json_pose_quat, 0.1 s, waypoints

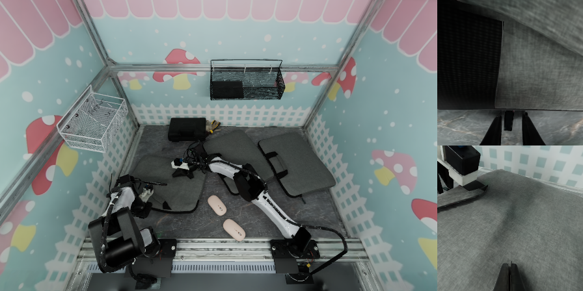R 342 257 37, -31 88 -36, 93 35 5, 0. L 141 375 21, -1 1 -100, -20 -98 0, 21. Camera -141 42 896, 63 -2 -78, 0 -100 2
{"right": {"position": [0.342, 0.257, 0.037], "rotation": [0.454, -0.456, -0.686, -0.341], "gripper": 0.000}, "left": {"position": [0.141, 0.375, 0.021], "rotation": [0.002, -0.995, 0.102, 0.006], "gripper": 0.021}}

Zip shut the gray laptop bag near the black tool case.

{"right": {"position": [0.340, 0.251, 0.007], "rotation": [0.439, -0.479, -0.689, -0.320]}, "left": {"position": [0.144, 0.374, 0.020], "rotation": [0.003, -0.995, 0.102, 0.003], "gripper": 0.016}}
